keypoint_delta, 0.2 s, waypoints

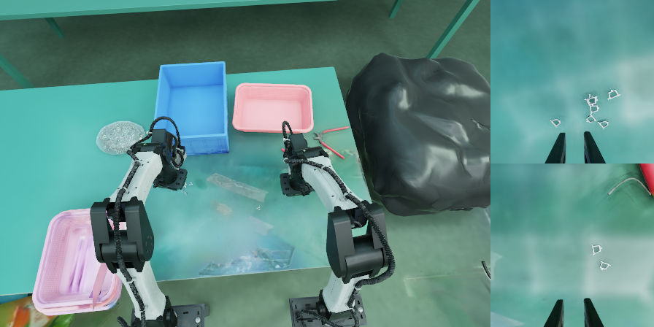R 141 849 314, -2 100 3, 99 1 11, 18. L -256 862 343, 1 100 3, 98 0 -22, 17. Camera 899, -2 90 44, 100 2 0

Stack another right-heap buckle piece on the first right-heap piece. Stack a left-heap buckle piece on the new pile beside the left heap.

R520516516499501493508500495 L514484490496500505503500493
